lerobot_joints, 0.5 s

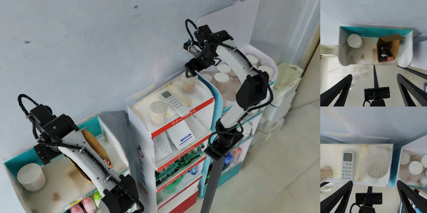R joints -14 73 86 -79 -6 -12, 261 -356 270, 42 0 -91, -2 -100 -1, 94. L joints 5 75 95 -83 6 8, 273 320 307, 47 -6 -88, -8 -100 2, 94. Camera -357 443 1097, 50 -47 -73, -69 -73 0
{"right_j1.pos": -14.3, "right_j2.pos": 72.5, "right_j3.pos": 85.5, "right_j4.pos": -78.9, "right_j5.pos": -6.0, "right_j6.pos": -11.7, "right_grip.pos": 100, "left_j1.pos": 5.4, "left_j2.pos": 75.2, "left_j3.pos": 95.3, "left_j4.pos": -82.7, "left_j5.pos": 5.6, "left_j6.pos": 8.3, "left_grip.pos": 100}

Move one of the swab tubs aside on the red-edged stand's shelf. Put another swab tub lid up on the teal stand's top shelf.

{"right_j1.pos": -19.2, "right_j2.pos": 60.5, "right_j3.pos": 69.4, "right_j4.pos": -65.0, "right_j5.pos": -10.8, "right_j6.pos": -15.7, "right_grip.pos": 100, "left_j1.pos": -28.6, "left_j2.pos": 71.6, "left_j3.pos": 90.7, "left_j4.pos": -78.2, "left_j5.pos": -6.0, "left_j6.pos": -12.8, "left_grip.pos": 100}
